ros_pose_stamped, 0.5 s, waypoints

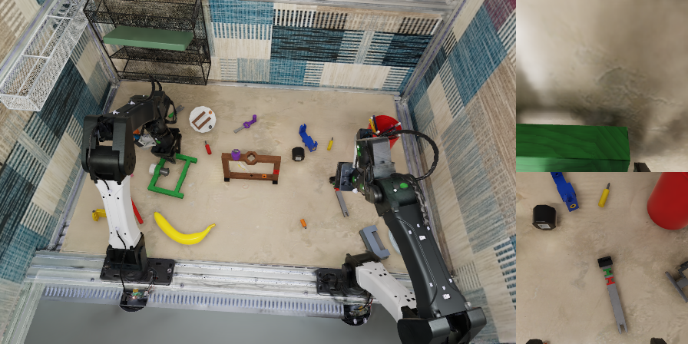R 239 -266 225, 62 1 -79, 1 -100 -1, 62. L 384 270 21, -4 -18 -98, 99 -15 -2, 38. Camera -184 -28 946, 49 1 -87, 6 -100 2
right_pose: {position: {x: 0.2393, y: -0.2661, z: 0.2247}, orientation: {x: -0.945, y: -0.002, z: -0.327, w: 0.005}}
right_gripper: {position: 0.0618}
left_pose: {position: {x: 0.3844, y: 0.2704, z: 0.0207}, orientation: {x: 0.755, y: 0.649, z: -0.075, w: 0.055}}
left_gripper: {position: 0.0375}

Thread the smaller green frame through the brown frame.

right_pose: {position: {x: 0.2391, y: -0.2661, z: 0.2246}, orientation: {x: -0.945, y: -0.002, z: -0.327, w: 0.005}}
right_gripper: {position: 0.0627}
left_pose: {position: {x: 0.3867, y: 0.2653, z: 0.0186}, orientation: {x: 0.759, y: 0.644, z: -0.071, w: 0.061}}
left_gripper: {position: 0.0381}
